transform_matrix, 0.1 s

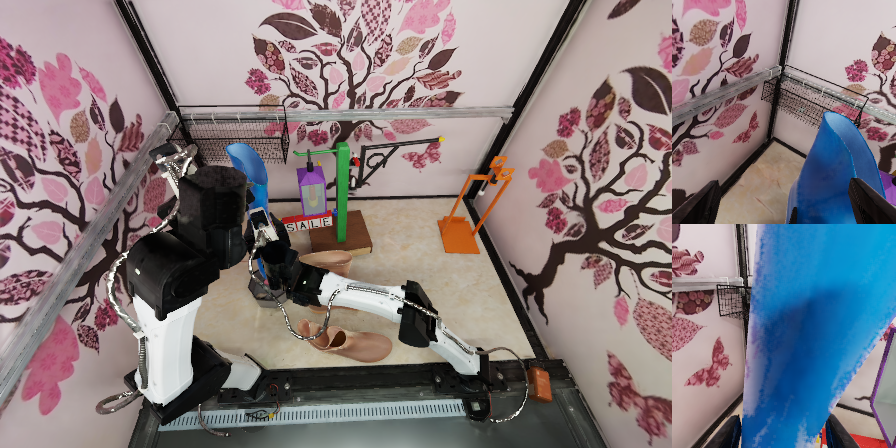R 333 263 363, 93 36 7, 35 -93 3, 52. L 235 309 577, 87 46 -18, 49 -85 19, 87. Camera -137 84 911, 64 -3 -77, -4 -100 0
right matrix: -0.072 0.354 0.932 0.333 0.006 -0.935 0.355 0.263 0.997 0.031 0.065 0.363; gripper: 0.052
left matrix: 0.066 0.491 0.869 0.235 0.254 -0.850 0.461 0.309 0.965 0.190 -0.180 0.577; gripper: 0.087

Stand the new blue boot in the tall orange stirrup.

right matrix: -0.062 0.358 0.932 0.334 0.032 -0.932 0.360 0.267 0.998 0.052 0.047 0.352; gripper: 0.011
left matrix: -0.098 0.608 0.788 0.203 0.325 -0.729 0.602 0.370 0.941 0.315 -0.126 0.588; gripper: 0.088
